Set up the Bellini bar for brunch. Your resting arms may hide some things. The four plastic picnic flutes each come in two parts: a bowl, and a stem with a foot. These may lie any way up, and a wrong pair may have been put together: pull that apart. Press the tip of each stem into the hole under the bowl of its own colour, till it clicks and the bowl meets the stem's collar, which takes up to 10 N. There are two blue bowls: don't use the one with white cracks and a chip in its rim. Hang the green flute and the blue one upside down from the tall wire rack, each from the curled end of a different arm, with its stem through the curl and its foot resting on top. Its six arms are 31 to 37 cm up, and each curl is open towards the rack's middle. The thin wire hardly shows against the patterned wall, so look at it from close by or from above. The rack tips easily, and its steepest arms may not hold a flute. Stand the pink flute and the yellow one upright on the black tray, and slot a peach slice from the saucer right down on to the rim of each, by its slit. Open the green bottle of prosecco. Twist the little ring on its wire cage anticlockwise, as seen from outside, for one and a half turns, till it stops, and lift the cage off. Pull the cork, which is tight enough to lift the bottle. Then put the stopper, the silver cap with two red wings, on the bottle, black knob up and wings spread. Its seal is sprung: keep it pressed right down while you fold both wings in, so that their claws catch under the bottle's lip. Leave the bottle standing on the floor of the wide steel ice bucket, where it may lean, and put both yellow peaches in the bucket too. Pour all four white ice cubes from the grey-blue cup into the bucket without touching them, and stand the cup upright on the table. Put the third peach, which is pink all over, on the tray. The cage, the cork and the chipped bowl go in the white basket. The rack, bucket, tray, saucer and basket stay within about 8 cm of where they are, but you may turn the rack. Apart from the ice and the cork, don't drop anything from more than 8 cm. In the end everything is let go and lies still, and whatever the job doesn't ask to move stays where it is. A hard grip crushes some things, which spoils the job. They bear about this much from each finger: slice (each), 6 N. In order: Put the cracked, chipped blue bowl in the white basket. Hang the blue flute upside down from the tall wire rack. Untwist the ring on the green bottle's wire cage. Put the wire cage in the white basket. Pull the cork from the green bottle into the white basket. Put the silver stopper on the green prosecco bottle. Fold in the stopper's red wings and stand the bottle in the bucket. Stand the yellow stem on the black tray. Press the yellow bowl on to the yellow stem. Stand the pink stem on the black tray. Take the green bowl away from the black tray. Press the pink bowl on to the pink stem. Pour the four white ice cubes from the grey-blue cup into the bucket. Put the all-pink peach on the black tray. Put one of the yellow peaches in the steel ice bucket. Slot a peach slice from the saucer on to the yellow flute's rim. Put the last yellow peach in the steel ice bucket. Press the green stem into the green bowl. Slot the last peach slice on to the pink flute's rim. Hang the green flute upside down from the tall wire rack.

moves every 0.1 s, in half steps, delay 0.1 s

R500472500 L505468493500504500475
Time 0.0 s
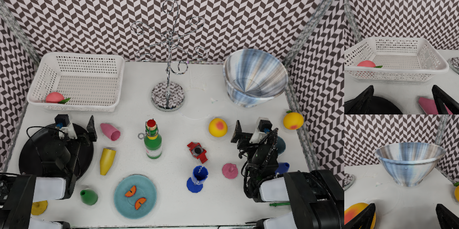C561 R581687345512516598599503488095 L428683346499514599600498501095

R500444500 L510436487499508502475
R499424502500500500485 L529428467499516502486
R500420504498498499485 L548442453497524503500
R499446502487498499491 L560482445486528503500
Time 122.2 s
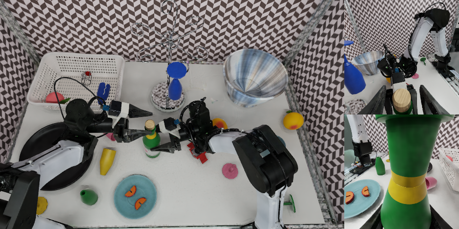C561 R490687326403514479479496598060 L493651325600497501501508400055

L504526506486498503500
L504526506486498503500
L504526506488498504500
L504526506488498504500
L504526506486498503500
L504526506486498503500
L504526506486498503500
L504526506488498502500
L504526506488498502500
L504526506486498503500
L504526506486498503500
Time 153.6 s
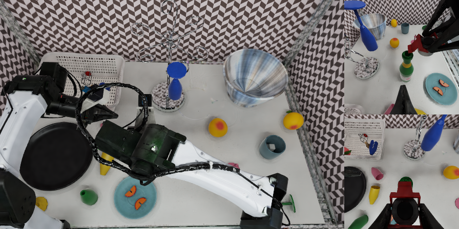C561 R492648317499574567600500502045 L468651330589546503503501400000

R501504503 L508492482494502493500
R502504501 L508492482494502493500
L508492482494502493500
L508492482494502493500
L507494483494502493500
L507494483494502493500
L507494483494502493500
L507494483494502493500
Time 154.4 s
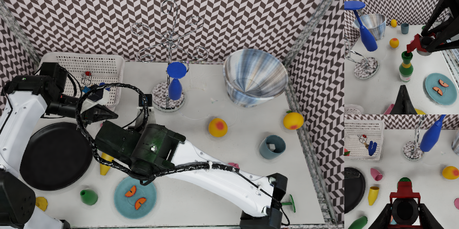C561 R492648318500574567600499502045 L468651329589546503503501400000

L507494483494502493500
L506494485496502494500
L505494487
L504496491
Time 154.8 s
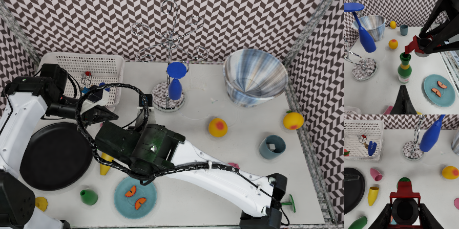C561 R492648318500574567600499501045 L469650328590543502502500400000

L502498494
L502500496
L502500496
hold
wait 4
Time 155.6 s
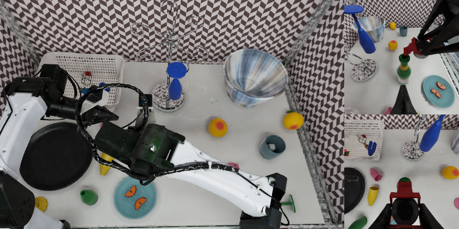C561 R492649318500574567600499501045 L469650328590543502502500400000

hold
hold
hold
hold
